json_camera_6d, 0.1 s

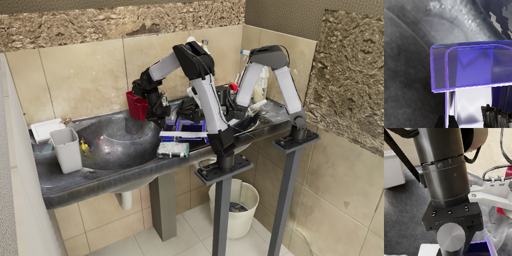R -52 -65 1224, -99 3 11, 8 -48 87, 8. L -127 -6 1289, 18 75 64, 98 -7 -20, 3. Camera 663, 0 -87 -49
{"right": {"position": [-0.052, -0.065, 1.224], "rotation": [-0.083, -0.875, -0.478, 0.085, -0.484, 0.871], "gripper": 0.008}, "left": {"position": [-0.127, -0.006, 1.289], "rotation": [0.107, -0.660, 0.744, 0.977, -0.067, -0.200], "gripper": 0.003}}

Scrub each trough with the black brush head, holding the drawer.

{"right": {"position": [-0.057, -0.065, 1.225], "rotation": [-0.058, -0.873, -0.485, 0.084, -0.488, 0.869], "gripper": 0.000}, "left": {"position": [-0.127, -0.006, 1.289], "rotation": [0.107, -0.660, 0.743, 0.977, -0.067, -0.200], "gripper": 0.000}}
